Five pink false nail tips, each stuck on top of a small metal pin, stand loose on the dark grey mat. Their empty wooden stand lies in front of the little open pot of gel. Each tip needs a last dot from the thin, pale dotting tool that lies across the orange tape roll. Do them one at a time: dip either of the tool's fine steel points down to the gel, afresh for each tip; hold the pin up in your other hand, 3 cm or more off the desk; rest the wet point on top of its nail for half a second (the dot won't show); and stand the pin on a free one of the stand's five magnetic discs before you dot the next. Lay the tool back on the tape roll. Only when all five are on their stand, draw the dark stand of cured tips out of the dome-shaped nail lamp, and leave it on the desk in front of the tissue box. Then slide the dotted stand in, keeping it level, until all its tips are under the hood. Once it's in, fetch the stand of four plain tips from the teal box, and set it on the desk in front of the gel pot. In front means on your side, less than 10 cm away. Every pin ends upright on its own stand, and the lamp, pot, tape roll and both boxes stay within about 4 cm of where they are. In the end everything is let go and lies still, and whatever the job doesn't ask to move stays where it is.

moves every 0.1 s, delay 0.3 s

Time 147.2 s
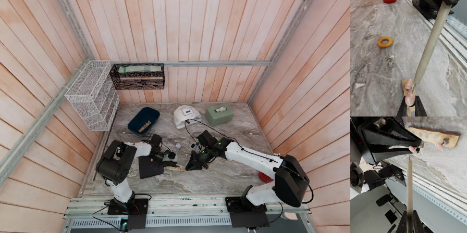C550 R515683313429564470570570484007 L504703325585545473470501405010

R499508502
R499507502
R499506502
R499506502
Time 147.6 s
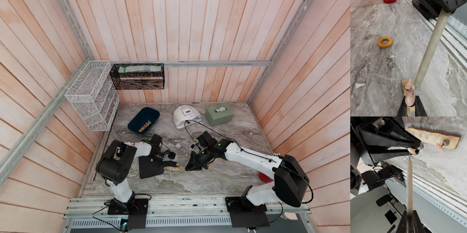C550 R515684313429564470569570484007 L504703325585545473470501405010

R500506501
R500505501
R500503501
R500502501
